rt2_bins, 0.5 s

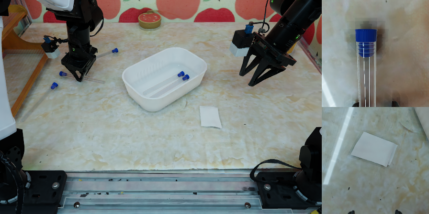R 236 -214 125, -14 44 -88, 95 30 0, 38. L 373 258 15, 9 22 -97, 96 -28 3, 31. Camera -198 2 483, 68 0 -74, 0 -100 0

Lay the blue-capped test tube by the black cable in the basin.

0 128 128 128 128 128 128 153 130 127 142 128 124 114 255
